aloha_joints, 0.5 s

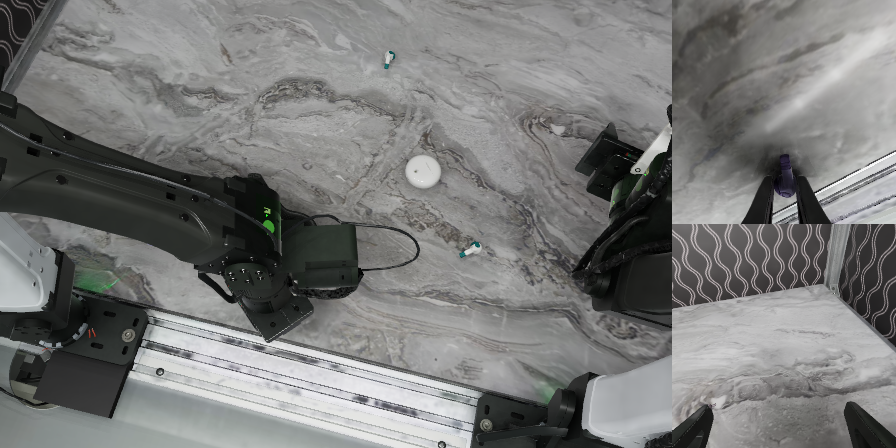R joints -3 90 15 57 6 7, 368 -349 95, 93 -18 -31, -21 -97 -8, 90. L joints -74 95 50 -45 0 -32, 76 58 15, 0 1 -100, -65 -76 -1, 15. Camera -97 -71 723, 39 10 -91, 24 -97 -1
[-1.298, 1.661, 0.871, -0.779, 0.000, -0.553, 0.17, -0.050, 1.564, 0.259, 0.990, 0.112, 0.122, 1.00]

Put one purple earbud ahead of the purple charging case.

[-1.142, 1.511, 0.940, -0.994, 0.005, -0.479, 0.10, -0.050, 1.564, 0.259, 0.990, 0.112, 0.122, 1.00]
